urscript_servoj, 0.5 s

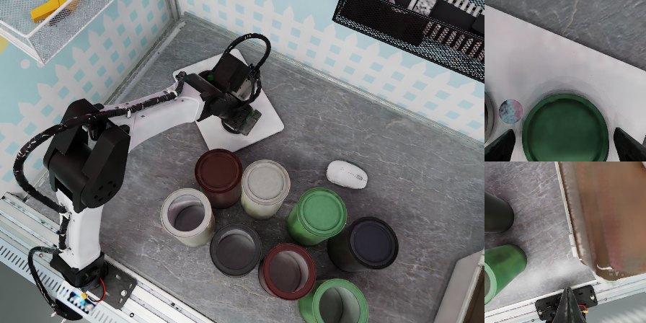R joints -18 56 71 -86 -1 -1, 166 -356 226, 32 -9 -94, -29 -96 0, 0. L joints -10 122 91 -29 0 0, 511 211 42, 47 -8 -88, -18 -98 -1, 99. Camera 135 5 762, 33 17 -93, 48 -88 2
servoj([-0.3187, 0.9724, 1.2411, -1.4962, -0.0135, -0.0226]) # right
rq_move(255) # right
servoj([-0.1816, 2.1305, 1.5815, -0.5073, -0.0009, 0.0017]) # left
rq_move(3) # left

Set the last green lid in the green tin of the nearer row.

servoj([-0.1823, 2.1303, 1.5775, -0.5028, -0.0009, 0.0017]) # left
rq_move(22) # left
